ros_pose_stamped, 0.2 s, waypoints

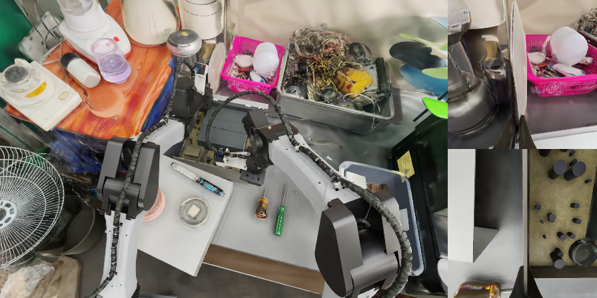R 368 -36 62, 4 22 -97, 99 -15 0, 2. L 678 116 116, 93 -26 -26, -27 -96 -1, 6. Camera 84 9 699, 50 4 -86, 9 -100 1
right_pose: {position: {x: 0.3683, y: -0.0358, z: 0.0615}, orientation: {x: -0.755, y: -0.646, z: -0.086, w: 0.073}}
right_gripper: {position: 0.0020}
left_pose: {position: {x: 0.6775, y: 0.1160, z: 0.1161}, orientation: {x: 0.786, y: -0.111, z: 0.604, w: 0.080}}
left_gripper: {position: 0.0062}

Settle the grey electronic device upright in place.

right_pose: {position: {x: 0.3679, y: -0.0358, z: 0.0615}, orientation: {x: -0.753, y: -0.648, z: -0.084, w: 0.079}}
right_gripper: {position: 0.0014}
left_pose: {position: {x: 0.6768, y: 0.1173, z: 0.1184}, orientation: {x: 0.788, y: -0.106, z: 0.602, w: 0.076}}
left_gripper: {position: 0.0044}
